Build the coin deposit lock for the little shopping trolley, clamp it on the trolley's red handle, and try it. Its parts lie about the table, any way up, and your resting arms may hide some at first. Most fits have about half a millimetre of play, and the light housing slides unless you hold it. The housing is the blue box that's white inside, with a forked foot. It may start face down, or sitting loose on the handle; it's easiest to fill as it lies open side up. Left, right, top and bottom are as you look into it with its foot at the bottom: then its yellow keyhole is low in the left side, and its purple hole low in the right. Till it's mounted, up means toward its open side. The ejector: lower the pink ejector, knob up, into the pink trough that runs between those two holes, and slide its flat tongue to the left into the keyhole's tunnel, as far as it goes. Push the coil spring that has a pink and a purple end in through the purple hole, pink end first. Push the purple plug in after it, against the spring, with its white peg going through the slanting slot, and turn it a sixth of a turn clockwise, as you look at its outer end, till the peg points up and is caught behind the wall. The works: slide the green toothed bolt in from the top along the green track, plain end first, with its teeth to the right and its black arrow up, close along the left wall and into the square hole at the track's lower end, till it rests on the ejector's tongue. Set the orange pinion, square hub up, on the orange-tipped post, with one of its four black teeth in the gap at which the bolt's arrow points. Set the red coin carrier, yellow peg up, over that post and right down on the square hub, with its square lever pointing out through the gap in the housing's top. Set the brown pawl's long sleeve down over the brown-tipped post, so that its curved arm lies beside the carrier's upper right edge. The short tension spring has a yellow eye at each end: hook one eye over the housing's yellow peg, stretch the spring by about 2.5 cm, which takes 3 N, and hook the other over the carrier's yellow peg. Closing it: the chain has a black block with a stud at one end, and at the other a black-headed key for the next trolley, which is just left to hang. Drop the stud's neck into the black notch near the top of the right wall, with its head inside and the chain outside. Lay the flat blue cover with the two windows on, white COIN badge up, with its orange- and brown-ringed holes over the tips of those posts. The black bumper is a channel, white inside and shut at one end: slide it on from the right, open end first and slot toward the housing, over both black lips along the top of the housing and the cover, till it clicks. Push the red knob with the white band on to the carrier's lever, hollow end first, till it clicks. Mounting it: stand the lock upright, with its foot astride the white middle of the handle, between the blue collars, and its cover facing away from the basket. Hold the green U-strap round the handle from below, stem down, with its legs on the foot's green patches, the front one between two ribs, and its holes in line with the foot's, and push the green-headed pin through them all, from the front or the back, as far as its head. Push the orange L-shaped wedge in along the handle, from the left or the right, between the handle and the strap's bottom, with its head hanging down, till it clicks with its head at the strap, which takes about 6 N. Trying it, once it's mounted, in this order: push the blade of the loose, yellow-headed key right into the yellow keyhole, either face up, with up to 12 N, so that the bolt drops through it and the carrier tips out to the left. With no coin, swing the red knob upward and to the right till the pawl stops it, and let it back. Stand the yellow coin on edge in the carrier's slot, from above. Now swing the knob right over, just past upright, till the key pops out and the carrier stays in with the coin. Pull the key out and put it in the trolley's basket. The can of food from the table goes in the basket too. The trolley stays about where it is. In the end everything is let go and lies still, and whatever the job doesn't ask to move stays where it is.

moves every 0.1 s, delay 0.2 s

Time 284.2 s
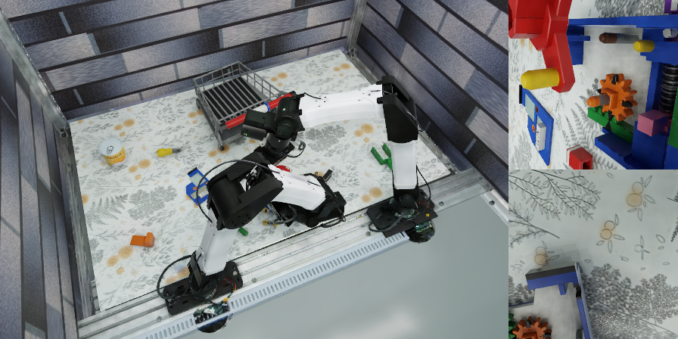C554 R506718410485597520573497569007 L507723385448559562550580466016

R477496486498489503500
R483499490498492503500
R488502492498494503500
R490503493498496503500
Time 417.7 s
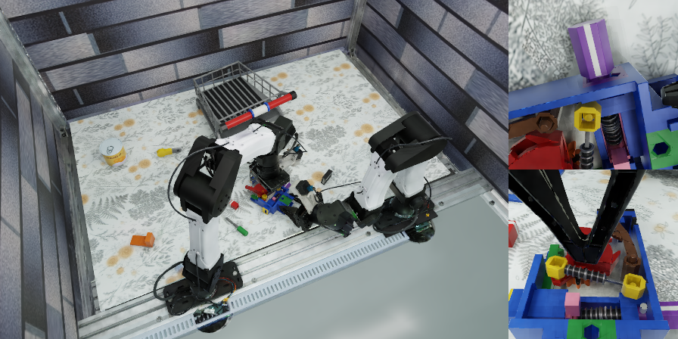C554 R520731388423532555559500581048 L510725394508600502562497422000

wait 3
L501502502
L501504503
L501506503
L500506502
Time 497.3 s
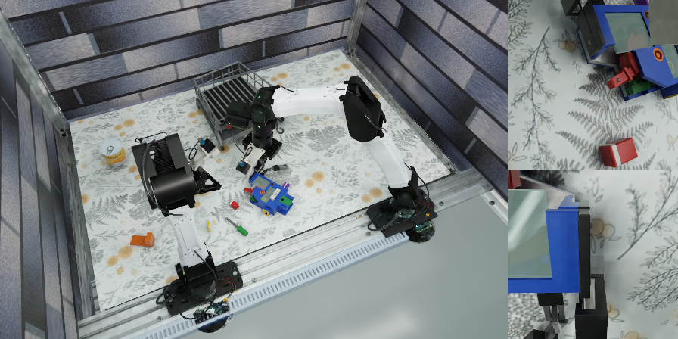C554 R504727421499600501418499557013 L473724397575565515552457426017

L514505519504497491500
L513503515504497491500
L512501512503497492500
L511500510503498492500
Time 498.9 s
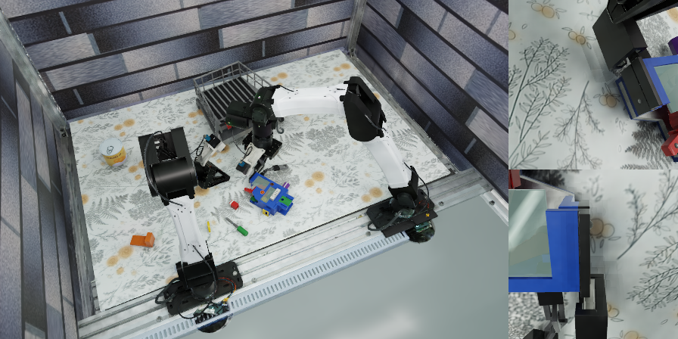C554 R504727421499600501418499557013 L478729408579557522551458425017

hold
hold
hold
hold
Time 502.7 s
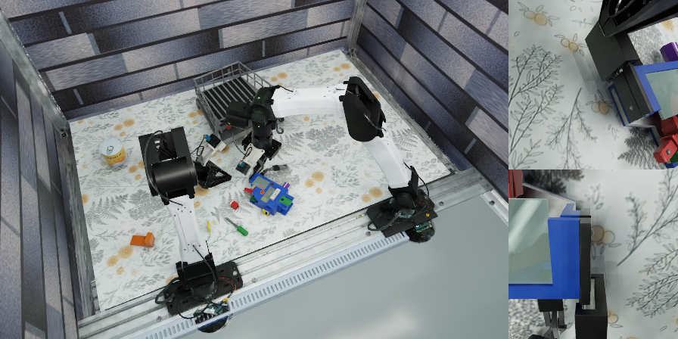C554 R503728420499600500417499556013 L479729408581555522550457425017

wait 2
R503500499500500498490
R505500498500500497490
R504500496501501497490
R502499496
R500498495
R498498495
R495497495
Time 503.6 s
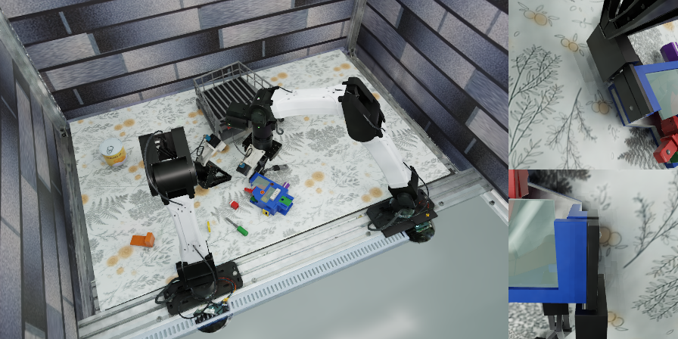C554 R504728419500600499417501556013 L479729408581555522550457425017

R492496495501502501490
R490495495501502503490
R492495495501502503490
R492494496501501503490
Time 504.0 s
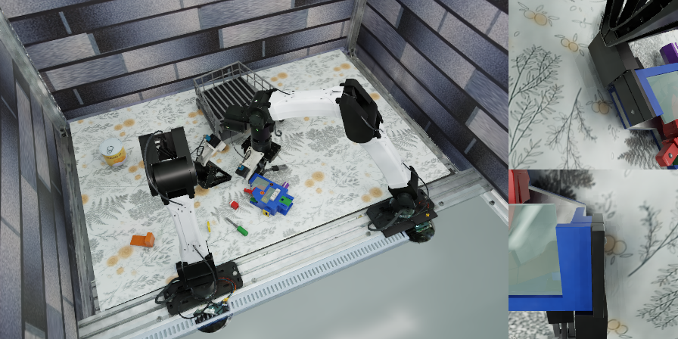C554 R504729418502600500417502556013 L479729408581555522550457425017

R493494497
R493494497
R493494498
R493494498
R494495498
R495495499
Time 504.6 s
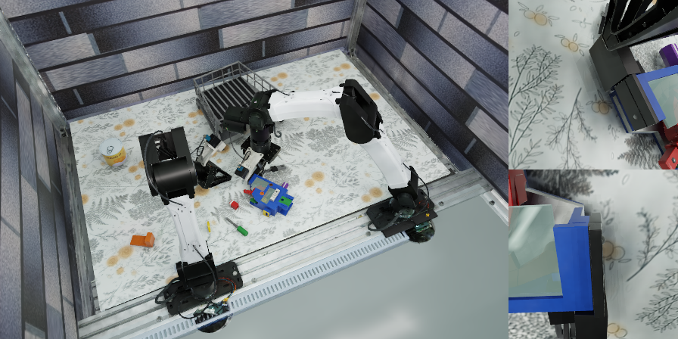C554 R503729418501600500418501557013 L479729408581555522550457425017

R497496500
R498496501
R498497501
R499498501
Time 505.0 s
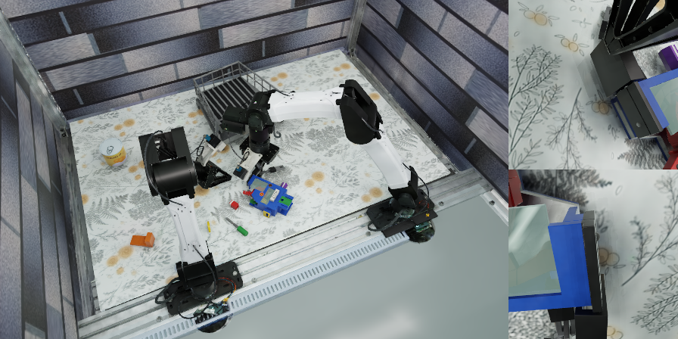C554 R502728417500600500418500557013 L479729408581555522550457425017

R500498501
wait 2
R501499503501499500490
R502499505502498499490
R500499506502491499490
R499500507502485499490
R499501507502488499490
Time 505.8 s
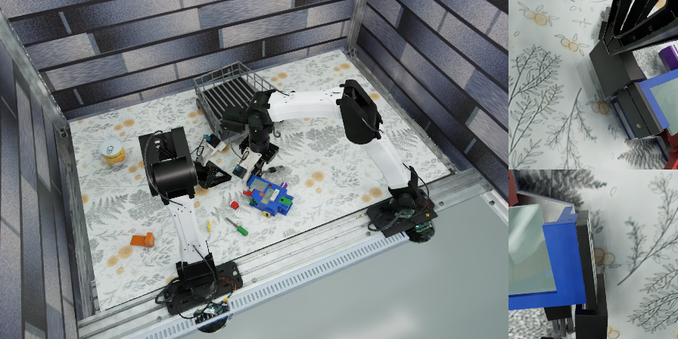C554 R501728417499600501417499556013 L479729408581555522550457425017

R501503506501495497490
R501505506501499497490
R500505506500500497490
R504506503500500497490
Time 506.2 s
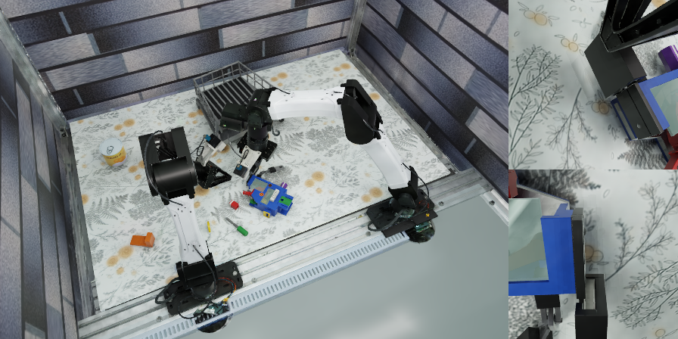C554 R499726418496600502413496549013 L479729408581555522550457425017

R506506500501499498490
R509508498
R511509498500499497490
R508501499
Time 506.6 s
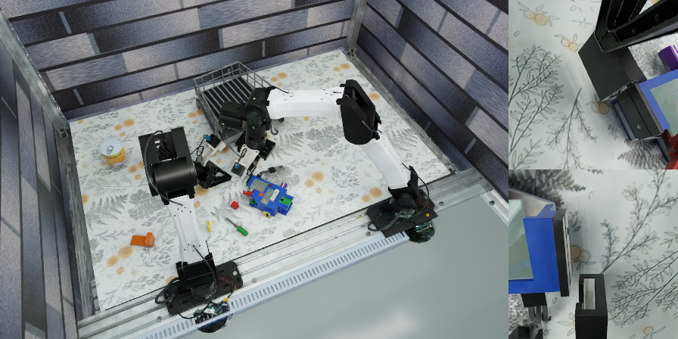C554 R499727418496600502413496549013 L479729408581555522550457425017

R505493500
R504489500
R503489500
R503487500
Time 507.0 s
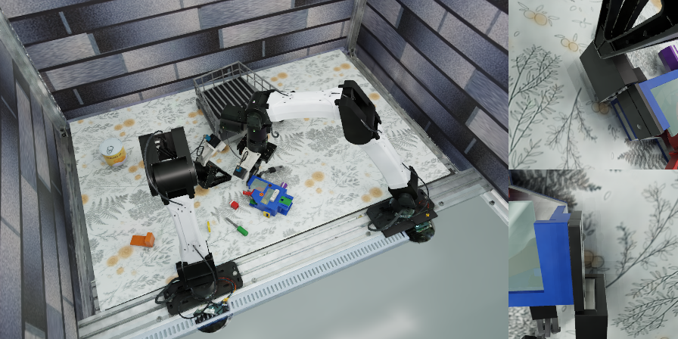C554 R500728418498600502413497549013 L479729408581555522550457425017

R503488500
R505493500
R505498499
R506502499
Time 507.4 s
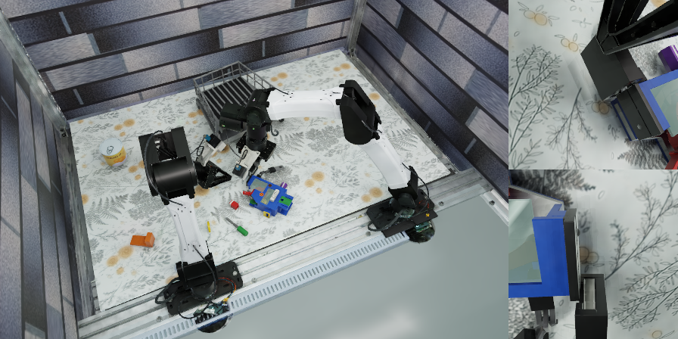C554 R499726418497600502413497549013 L479729408581555522550457425017

R506505499
R507507499500499497490
R507508498500499496490
R507507498500499496490
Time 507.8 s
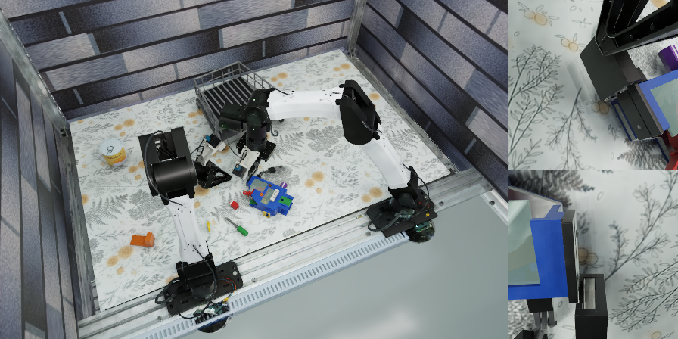C554 R499727418497600502413496549013 L479729408581555522550457425017

R506505497499499497490
R505503496498499497490
R505503496498499497490
R505503496498499497490
R505503496498499497490
R505503496498499497490
R505503496498499497490
R504504496498499497490
R502504498
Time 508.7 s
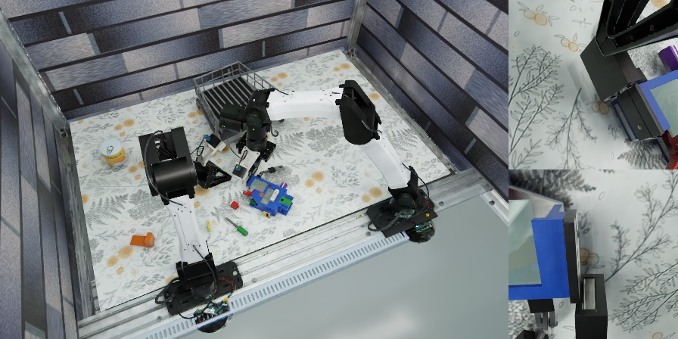C554 R499727418498600501413498549013 L479729408581555522550457425017

R500504499
R500503499
hold
hold
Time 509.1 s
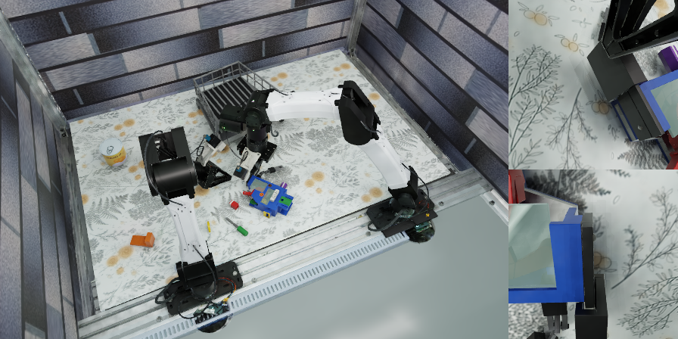C554 R500728417500600500413500549013 L479729408581555522550457425017

hold
R497499501501500501490
R495497502501500502490
R494495502
R494495500
R494496499
R493495497
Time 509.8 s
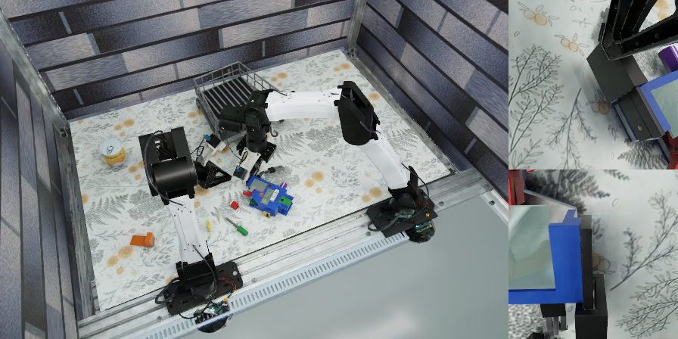C554 R500727417500600500412500548013 L479729408581555522550457425017

R493495496500500502490
R495498496
R498500496500500500490
R500501497
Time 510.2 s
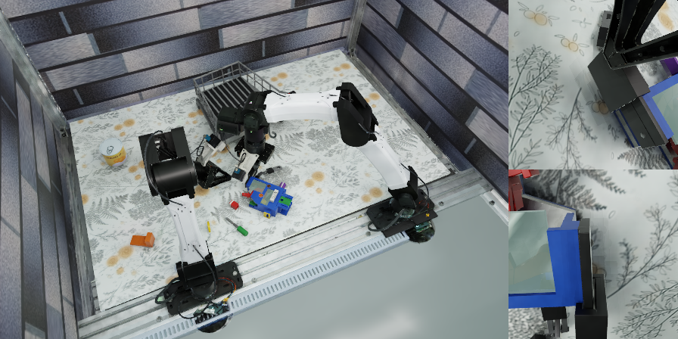C554 R498727415499600500412500547013 L479729408581555522550457425017

R500501498
hold
hold
hold
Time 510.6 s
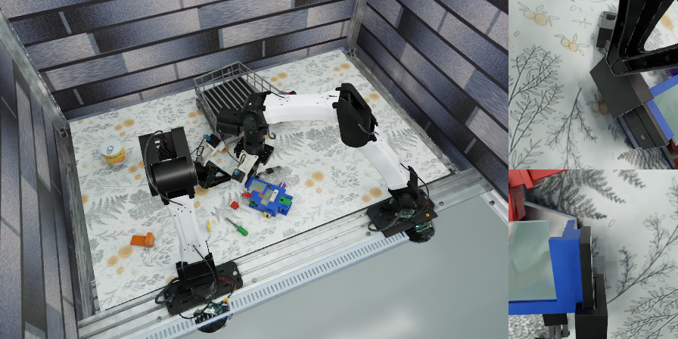C554 R498727415499600500411499546013 L479729408581555522550457425017

R501501499
R500500499
R499501498500500500490
R497501497500498500490
R496501496
R495501496500497500490
R497501498
R499501500
R499501501
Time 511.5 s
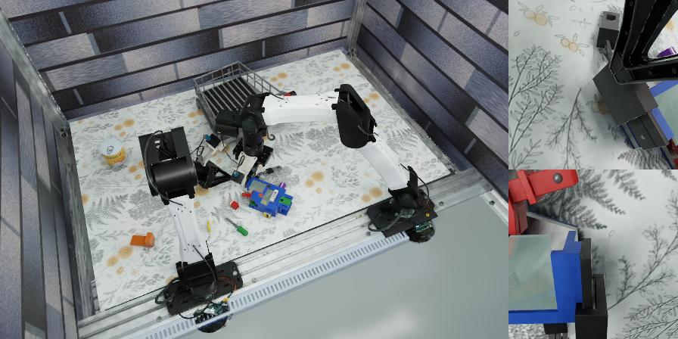C554 R497728413499600500411500545013 L479729408581555522550457425017

R499501501
R499501502
R499501502
hold
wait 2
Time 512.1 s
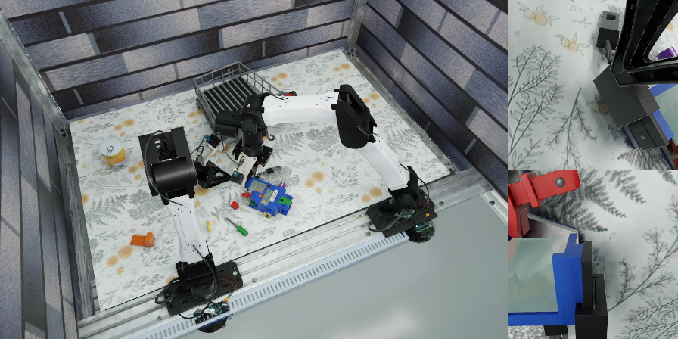C554 R497728413499600500410500544013 L479729408581555522550457425017

hold
hold
hold
R500501501500501500514
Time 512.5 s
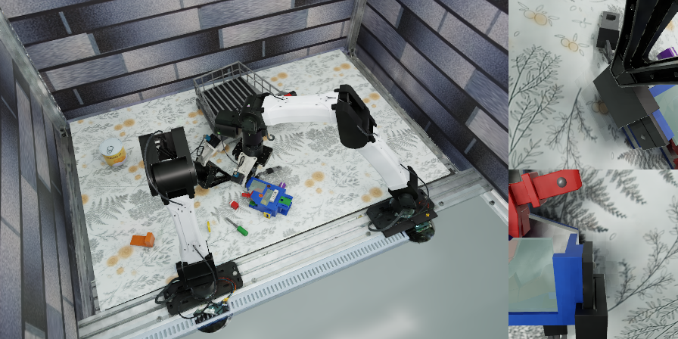C554 R497728413499600500410500543013 L479729408581555522550457425017

R500501501500501500509
R500501500500500500507
hold
R499497500
R500497500
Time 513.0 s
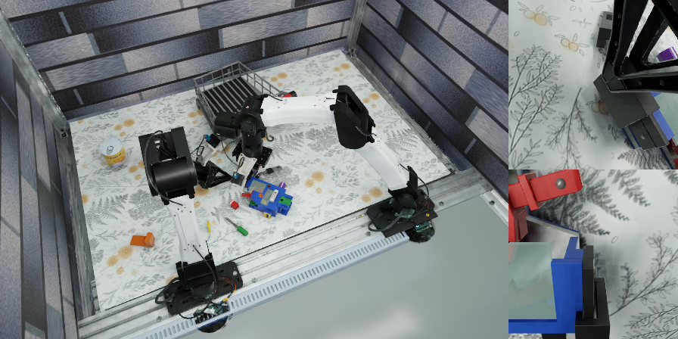C554 R497729413500600499410500543022 L479729408581555522550457425017

R500497500
R500497500
R500497500
R500497500
R500497500
R500497500
R500497500
R500497500
R500497500
R500497500
R500497500
R500497500
R500497500
R500497500
R500498500
R500498501
R500498501
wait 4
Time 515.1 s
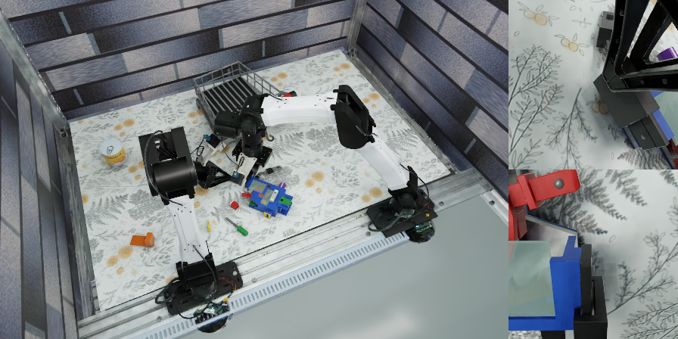C554 R497728413500600500410500543022 L479729408581555522550457425017

R500492500 L487500494501502502540
R501485500 L473500488502505505540
R500478500 L461500483502507507536
R502483499 L468500484502507507515
R513480503501504499500 L477501480501511508508
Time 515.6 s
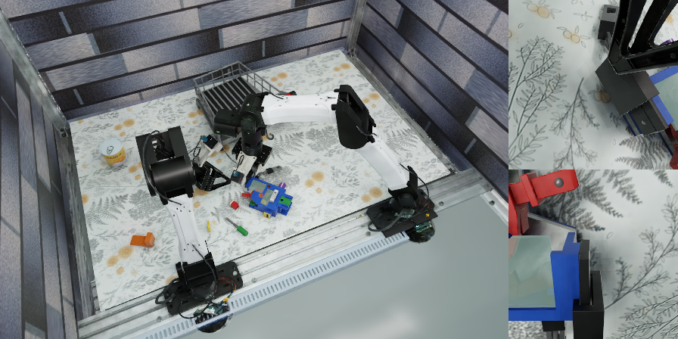C554 R496725413499600500410499543022 L472729407579557522550460424063

R525477508501509499500 L481501478501514510500
R530475510501511499500 L480501480502515512500
R535475515502516500500 L479500481503517514500
R537480518502520500500 L481500481503518515500
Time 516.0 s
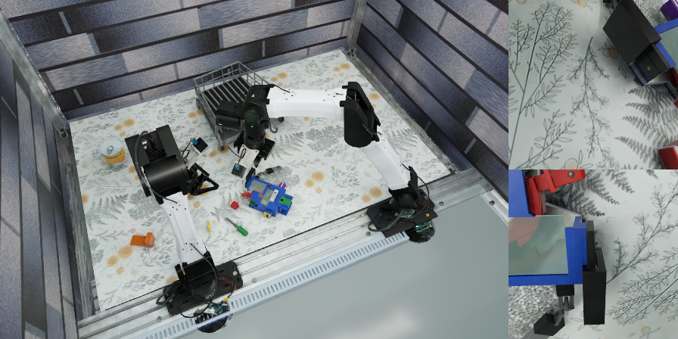C554 R500716414496600500412497547022 L465729403576563517546467418070

R531490514502518499500 L487500484502516512500
R529491515503521500500 L489499485502517513500
R529490515503523501500 L490497485503518515500
R532488517504526501500 L493495488505521517500
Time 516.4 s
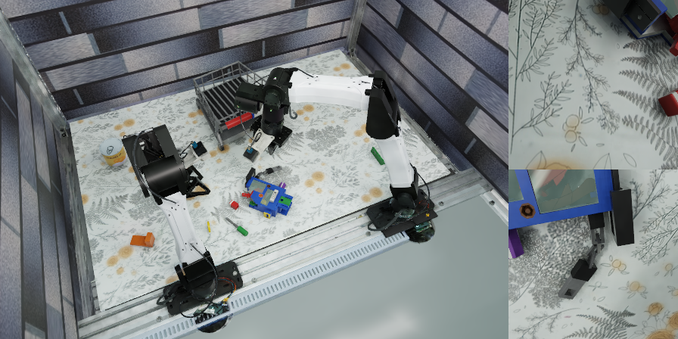C554 R510708418494600502421494561022 L461729400570571509537475410070

R532484519504528503500 L496492489506522518500
R530484518505529503500 L502489493507524519500
R530487517504529503500 L504489495507524519500
R529489516504529503500 L507489497507523519500
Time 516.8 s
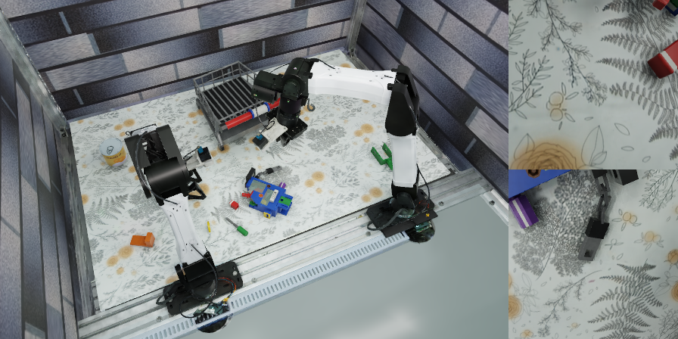C554 R521701422491599506439490578022 L460729397559581500522485404070

R529491515503530503500 L509489498507523518500
R529491515503530503500 L512489502507522518500
R528491514502530503500 L515489505508522518500
R528492513502529503500 L520488509509522518500
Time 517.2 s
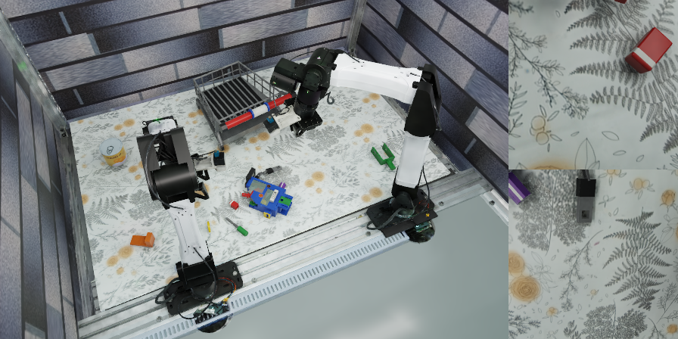C554 R530695424488599510463486592022 L465728397545589493500492400070

R528493512502529503500 L524487512510522518500
R525495511502527502500 L528486517510520517500
R522497511502526502500 L531486519509517515500
R518499510502522502500 L527487519508513513500
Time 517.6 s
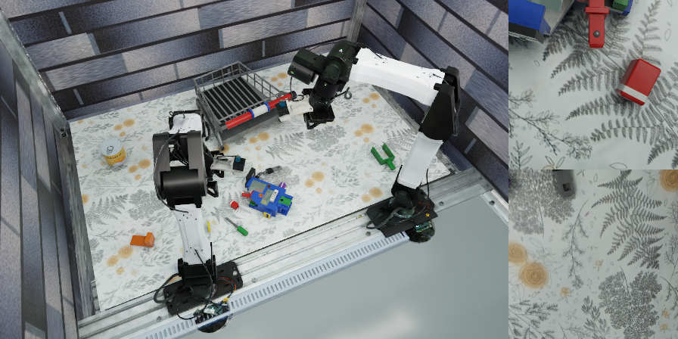C554 R539690427485598515489483598022 L475726399529595489475496403070

R517501509501521501500 L528491518506508511500
R516500509501520502500 L529495517504505510500
R516500510502520502500 L533498517502504509500
R512502509502516501500 L523498513502502507500
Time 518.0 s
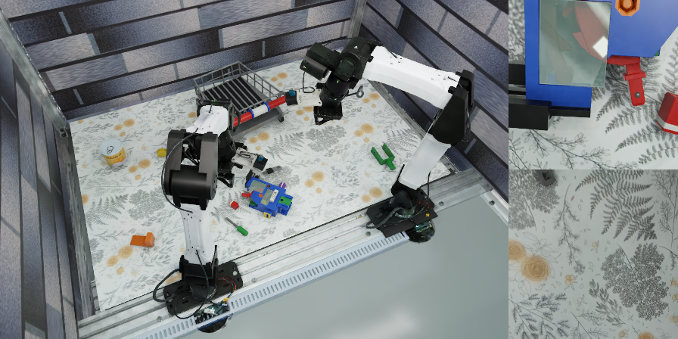C554 R544687428484597518508483598022 L487722405518598493460501408070

R514501509502518502500 L510498507501500505500
R517500509501522503500 L498498501500498504500
R521498510502526504500 L494498501500498504500
R522496510502528505500 L495498501500498503500
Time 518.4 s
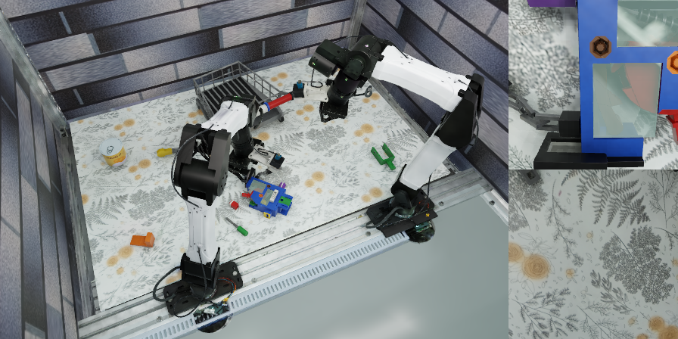C554 R548685428483596521524483596022 L494722408514599494456501410070

R520497509502529506500 L496498501500498503500
R520499509501529506500 L496498501
R518501508501530506500 L497498501
R517501508501530506500 L498499501
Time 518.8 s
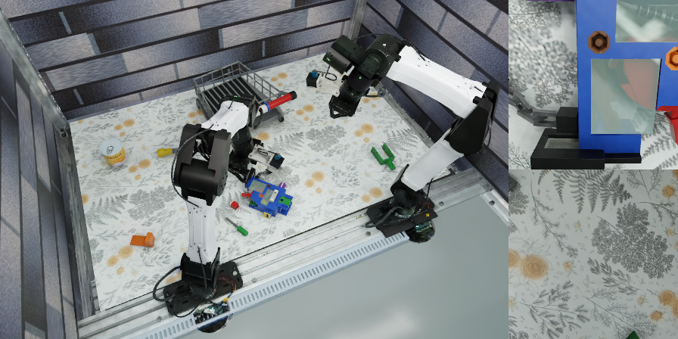C554 R555682429481595526549486586022 L494722408513599494457500409070

R516502508502530507500
R515502508502530507500
R510503509502522504500
R506503509502523505500
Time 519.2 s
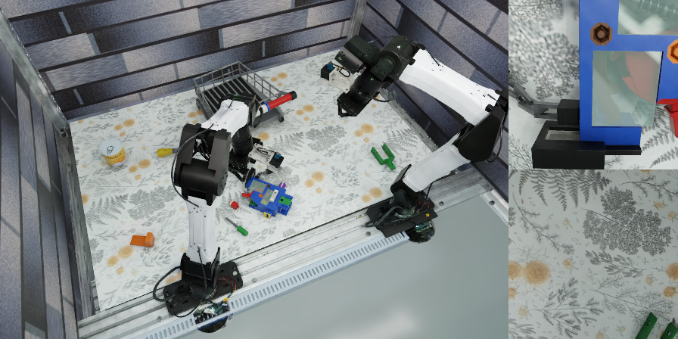C554 R561680428481593531570491571022 L493722408511599494458500409070

R506505508502524506500
R504506508502520504500
R500505507503518504500
R495506508503517504500
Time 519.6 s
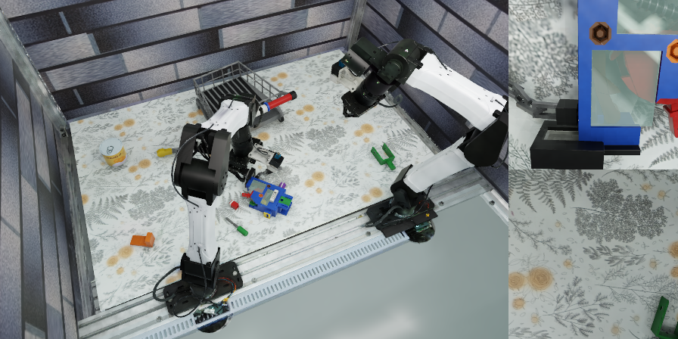C554 R564680427482592534583496556022 L493722408511599494458499409070

R492508506503517504500
R492508506504516505500
R493505508504513504500
R495503510505509502500
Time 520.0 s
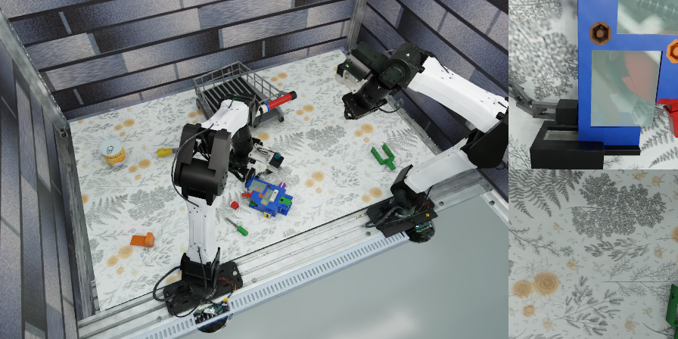C554 R563682426482592535589500545022 L493722408511599494458499409070

R495502512505507501500
R495502511504505500500
R495502511504504500500
R495503510504503499500
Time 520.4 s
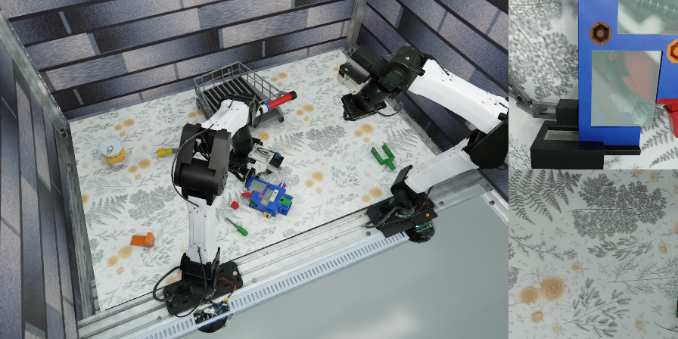C554 R563682426482591537592502540022 L493722408511599494458499409070

R496503509503502499500
R497503507
R498502504
R499501502
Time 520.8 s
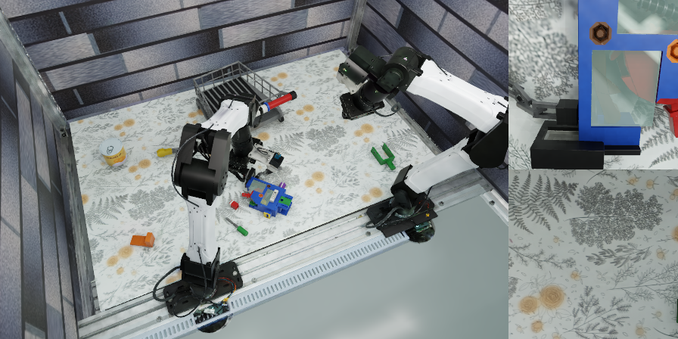C554 R562682428483590540592501538022 L493722408511599494458499409070

hold
hold
hold
L502507502
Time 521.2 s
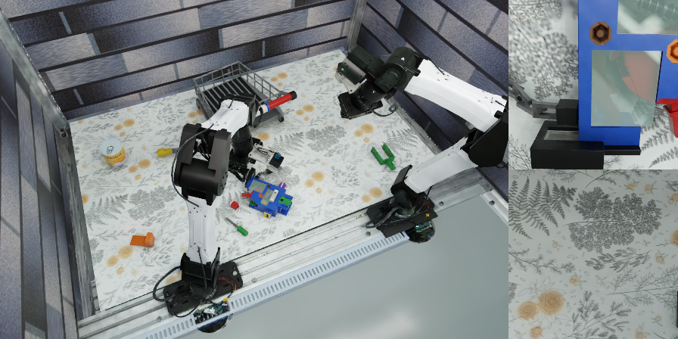C554 R561682428483590541593500538022 L493722408511599494458499409070

L503513503501500499500
L504517504
L503517503502500498500
L502514501
L502512499
L502511497
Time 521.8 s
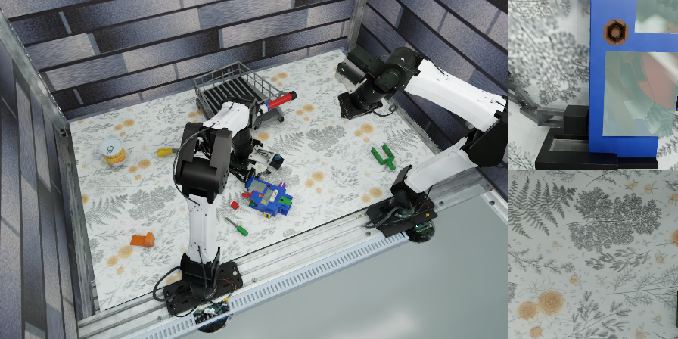C554 R561682428483590541593500538022 L493725410512599496458501409070

L501513494498500499500
L501514493
L501515493
L501515493
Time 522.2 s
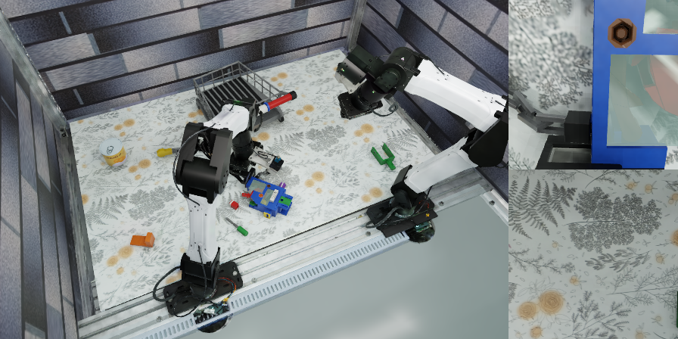C554 R561682428483590541593500538022 L494727410512599496458502409070

L501515492497500500500
L501514491496500500500
L500514491496500500500
L501514492497500500500
L501514492497500500500
L501514493
L501514492497500500500
L500515491497500500494
L500515490497500500494
L499515488497500500489
L499515488497500500489
L499515488497500500489
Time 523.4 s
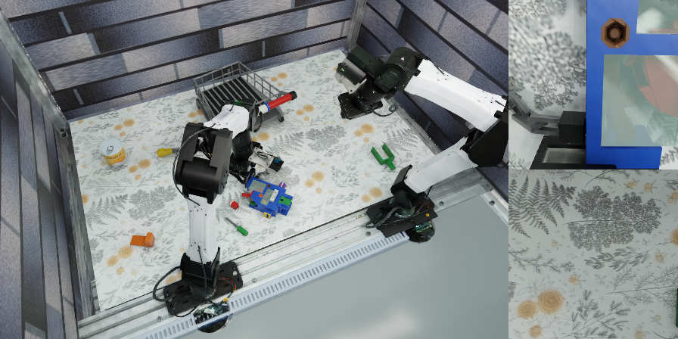C554 R562682428484590540593500538022 L493727409511599496458501409062

L500515489497500499489
L500515489497500499489
L500515490498500499489
L501515491498500499489
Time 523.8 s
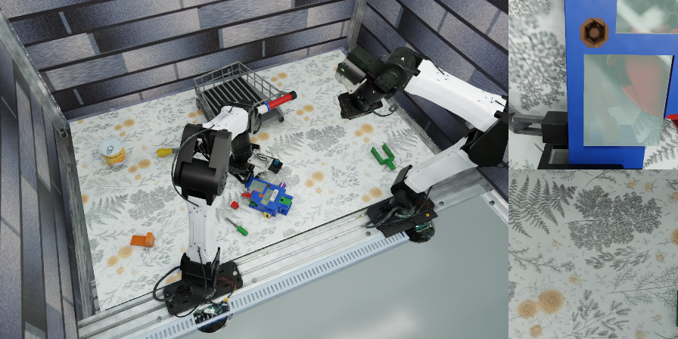C554 R561682428484590540593500538022 L492727407511599495459500409045

L502515493498500499489
L502515494498500499489
L502515494498500499494
L502515494498500499494
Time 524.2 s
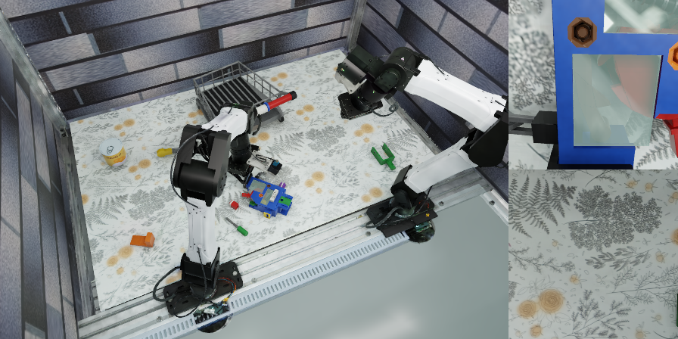C554 R561682428484590540593500538022 L492727407511599495459500409039

L502515494498500499494
L502515494498500499504
L502515494
L502515494498500499514
L502515494498500499510
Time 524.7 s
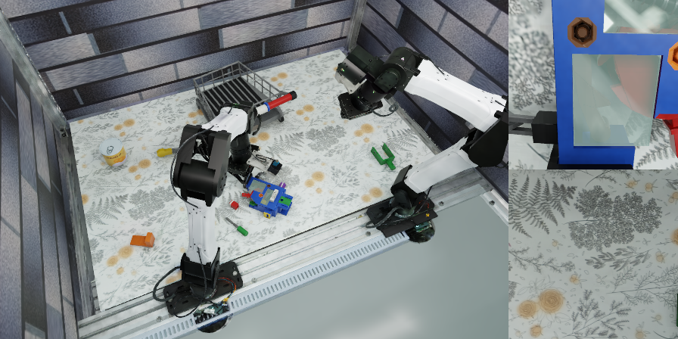C554 R561682428484590540593500538022 L492727407511599495459500409039

L502515493498500499506
L501515490496500500500
L501515490496500500500
L501515490496500500500
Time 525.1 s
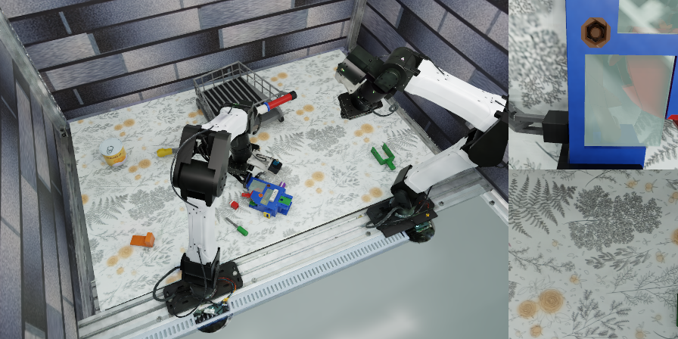C554 R561682428484590540593500538022 L492727408511599496459502409049

L501515491496500500500
L501515491496500500500
L501515491497500500500
L501515491497500500500
L501515491497500500500
L501515490496500500500
L501515490496500500500
L501515490496500500500
L501515490496500500500
R500500500500500500540 L499500491497499500500
R500500500500500500540 L496485492497498500500
R500500500501500500540 L495479492497497500500
R500500500501500500533 L490476492499490500500
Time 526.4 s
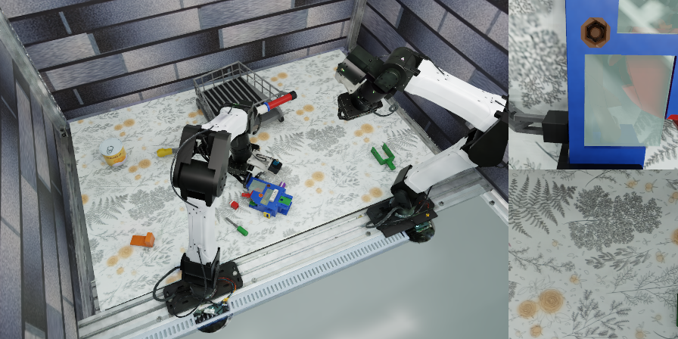C554 R561682428484590540593500538061 L492726407512599496459501409049

R500500500500500500524 L486475492501482501500
R500499501501500500508 L482475491502476501500
L481475490503473501500
L480478489503472502500
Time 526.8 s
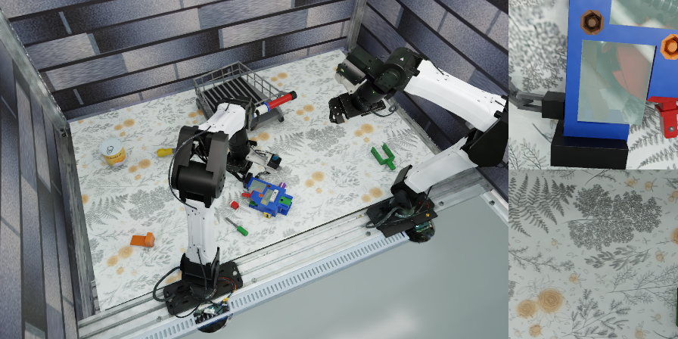C554 R562683428484590540593500538093 L490720407512599497470501405049

L479481487502471502500
L478482488502470502500
L478482488503470502500
L478483488503470502500
